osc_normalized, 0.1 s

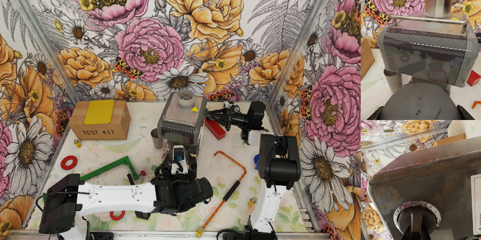R 454 -179 225, 27 96 0, -23 6 -97, 10. L 238 -38 236, 98 5 -20, 5 -100 0, 74. Camera -124 -52 883, 64 1 -77, 1 -100 -1

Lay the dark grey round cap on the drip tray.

[0.000, 0.000, 0.000, 0.000, 0.000, 0.000, 0.92, 0.021, -0.033, -0.063, -0.006, -0.006, 0.013, -0.42]
